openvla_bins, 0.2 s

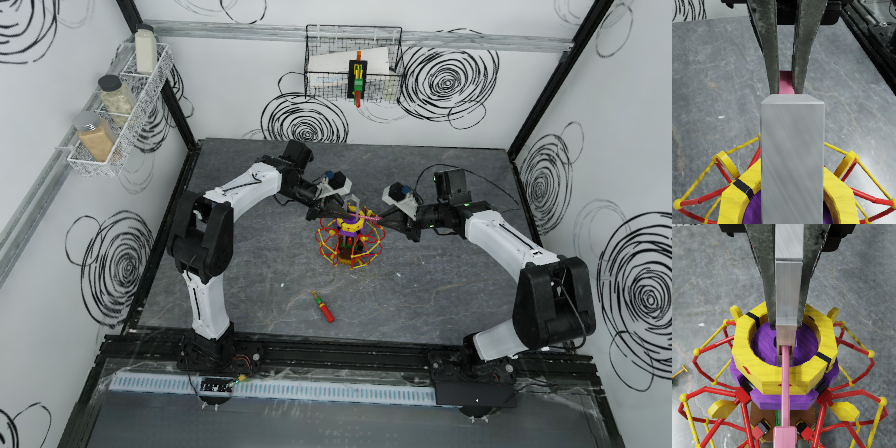R 115 -10 882, -86 9 50, 23 -81 54, 10. L 26 -27 896, 87 42 25, -23 81 -54, 11. Camera 930, 1 -55 -84

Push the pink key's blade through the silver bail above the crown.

124 127 129 128 128 128 0 128 128 128 128 128 128 0
